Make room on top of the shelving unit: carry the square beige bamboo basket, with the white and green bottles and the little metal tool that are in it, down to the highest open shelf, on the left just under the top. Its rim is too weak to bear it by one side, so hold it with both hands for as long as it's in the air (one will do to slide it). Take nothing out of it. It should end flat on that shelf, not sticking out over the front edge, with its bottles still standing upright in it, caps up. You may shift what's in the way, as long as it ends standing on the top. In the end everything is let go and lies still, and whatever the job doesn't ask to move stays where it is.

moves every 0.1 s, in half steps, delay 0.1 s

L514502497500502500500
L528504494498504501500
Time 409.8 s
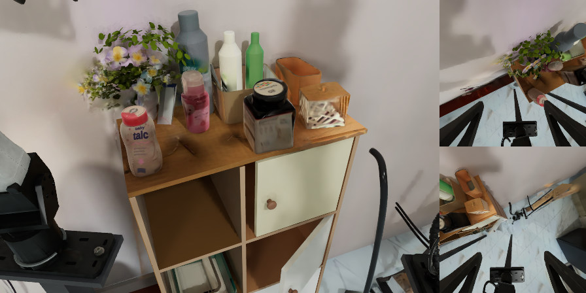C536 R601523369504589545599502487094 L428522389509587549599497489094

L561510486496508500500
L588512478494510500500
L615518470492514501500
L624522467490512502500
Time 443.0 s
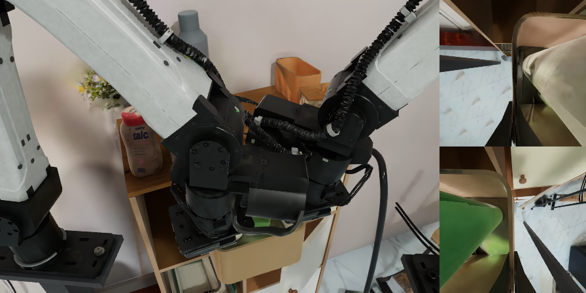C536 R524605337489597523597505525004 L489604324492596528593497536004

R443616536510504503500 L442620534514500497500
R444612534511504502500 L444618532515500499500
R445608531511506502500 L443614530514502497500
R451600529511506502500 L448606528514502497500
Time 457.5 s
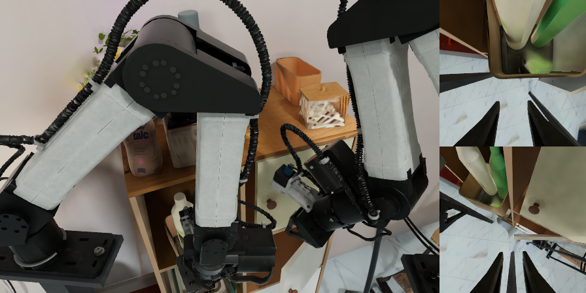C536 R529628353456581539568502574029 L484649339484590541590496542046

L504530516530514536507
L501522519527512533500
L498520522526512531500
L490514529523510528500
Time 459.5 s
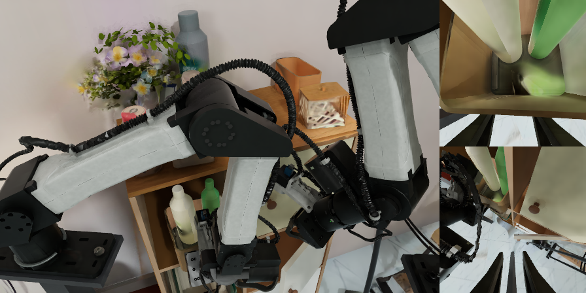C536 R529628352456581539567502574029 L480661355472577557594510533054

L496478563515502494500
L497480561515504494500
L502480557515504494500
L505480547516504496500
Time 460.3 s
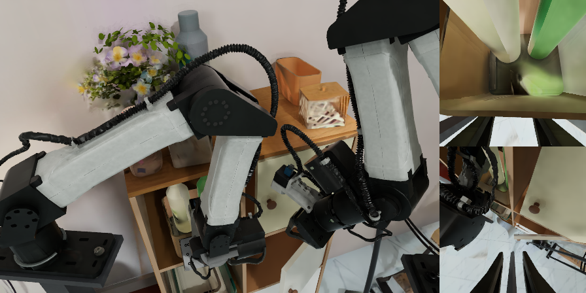C536 R529628352456581539567502574029 L478662364476578558595506532054

L505478524513500500500
L505478524513500500500
L506480521513500500500
L506482517511498500500
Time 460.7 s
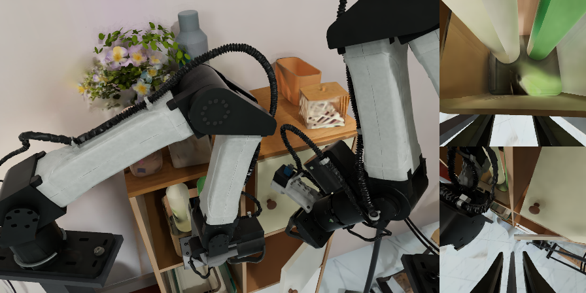C536 R529628353456581539567502574029 L477661365476577559595506531054

L506486511508498499500
L502492506
L498496501
hold
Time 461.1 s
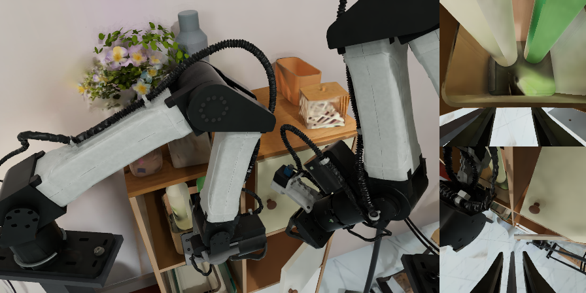C536 R529628352456581539567502574029 L478659367476574563595504532054

L497502497
L497502497
L497502497
L497502497
L497502497
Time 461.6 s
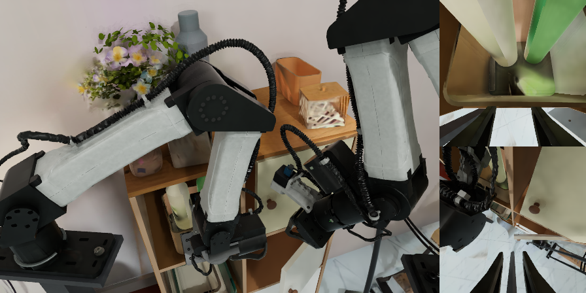C536 R529628352456581539567502574029 L478659367476574563595504532054

L497502497
L497502497
L499502496
L499502498
hold
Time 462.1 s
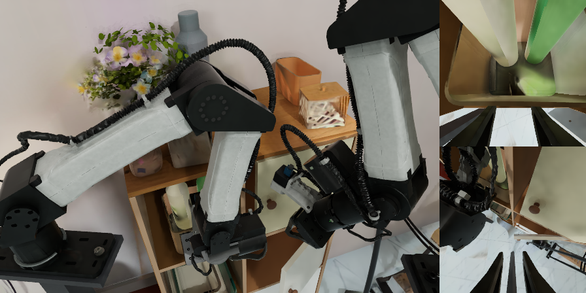C536 R529628352456581539567502574029 L478659367475574563594504532054

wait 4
L505504490
L508504480
L514496452
L522488428497502499500
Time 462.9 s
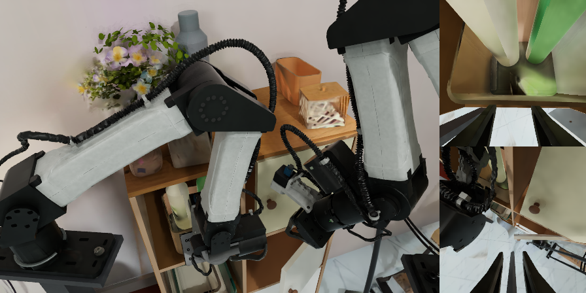C536 R529628352456581539567502574029 L478659366474574563594504533054

L530478410
L533470405497500497500
L526472414495496498500
R502500499 L512476423494494500500
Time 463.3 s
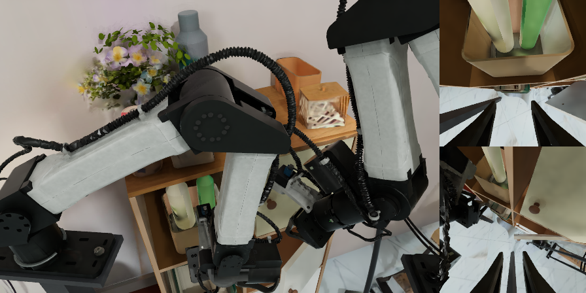C536 R529628352456581539567502574029 L483656355478573565596504529054

L498486443493492505500
L491492459493492505500
L490498474493494505500
L490500480493496505500
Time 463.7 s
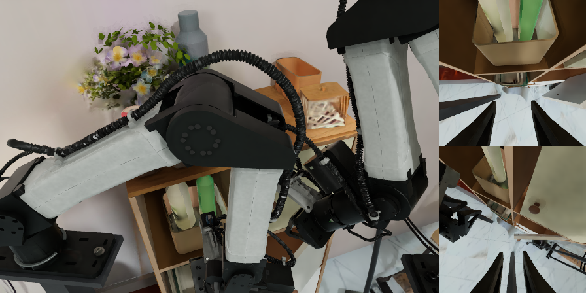C536 R529628352456581539567502574029 L486652346478573565595503530054

L496502482494498502500
L500504483494500500500
L503504484494500500500
L501504485494500500500
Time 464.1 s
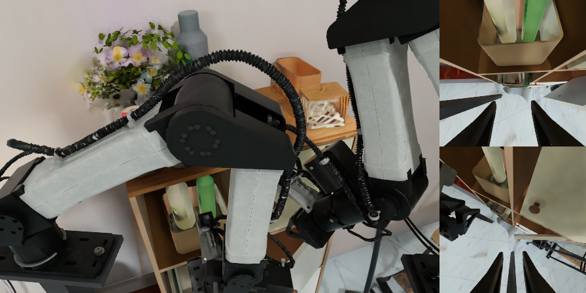C536 R529628352456581539567502574029 L485652346476573564595504531054

L501504487494500500500
L501502491
L500500496
hold
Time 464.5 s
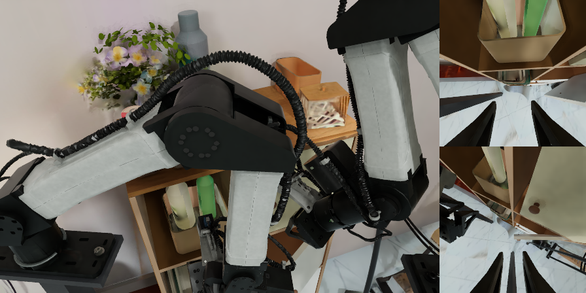C536 R529628352456581539567502574029 L485652344476574562595504531054

hold
hold
hold
hold
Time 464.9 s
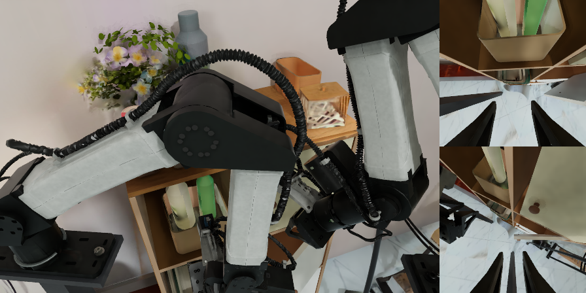C536 R529628352456581539567502574029 L485652344476575562595504531054

hold
hold
hold
hold
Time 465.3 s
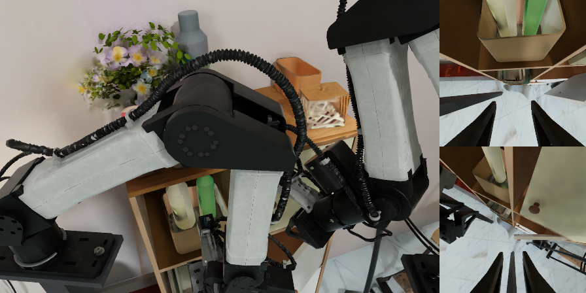C536 R529628352456581539567502574029 L485652344476575562595504531054

hold
hold
hold
hold
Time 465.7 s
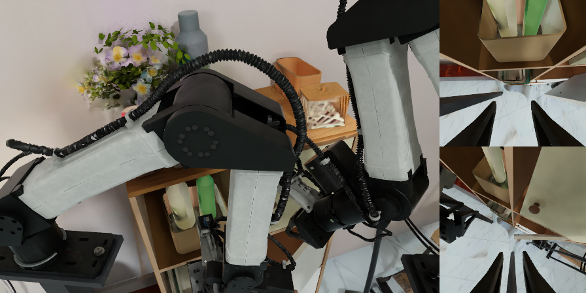C536 R529628352456581539567502574029 L485652344476575562595505531054

hold
hold
hold
hold
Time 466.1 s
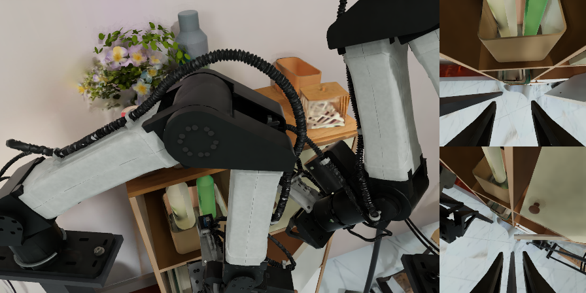C536 R529628352456581539567502574029 L485652344476575562595505531054

done
